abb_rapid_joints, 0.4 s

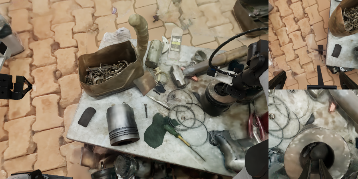R joints -8 112 106 -73 -7 -75, 411 -355 156, 20 9 -98, 91 -39 14, 17. L joints 12 77 98 -83 5 12, 278 357 304, 48 0 -88, -3 -100 -2, 93. Camera 61 -34 776, 45 5 -89, 10 -99 0
T_ROB_R: MoveAbsJ [-8.4,111.9,105.7,-73.3,-6.9,-75.0], vmax, fine, tool0;
T_ROB_R: g_MoveTo 16.9;
T_ROB_L: MoveAbsJ [11.9,77.0,98.0,-83.1,5.3,12.3], vmax, fine, tool0;
T_ROB_L: g_MoveTo 93.2;

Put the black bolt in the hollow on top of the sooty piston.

T_ROB_R: MoveAbsJ [0.3,110.5,107.2,-69.1,-8.3,-58.7], vmax, fine, tool0;
T_ROB_R: g_MoveTo 16.5;
